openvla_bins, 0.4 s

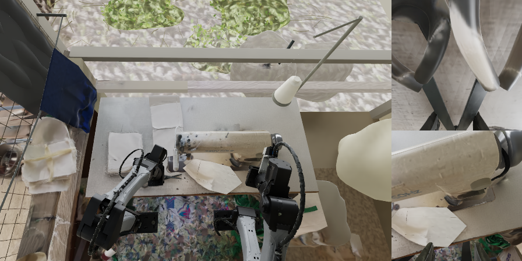R 221 142 767, 2 -23 97, 97 25 4, 41. L -166 220 988, 9 37 92, -7 -92 38, 34. Camera 1018, 4 -38 -93

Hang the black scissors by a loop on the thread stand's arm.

128 128 128 128 128 128 115 125 121 109 127 125 127 0
